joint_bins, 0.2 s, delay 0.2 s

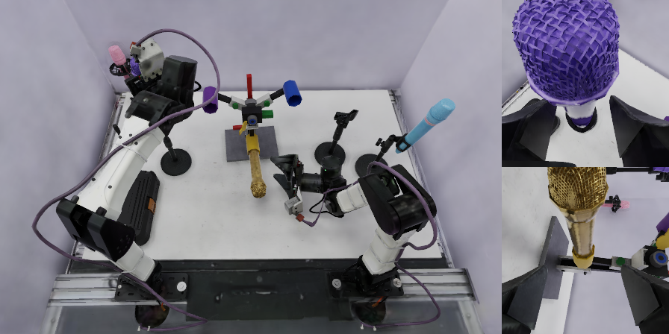R joints 19 102 28 55 -55 -102, 328 -59 117, 23 96 -18, 10 16 98, 88. L joints -25 93 104 -47 -58 -33, 411 263 373, 74 59 -32, 62 -78 1, 66. Camera -157 12 948, 51 1 -86, -1 -100 -1

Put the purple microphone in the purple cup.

128 128 128 128 128 128 244 128 129 129 127 128 128 170
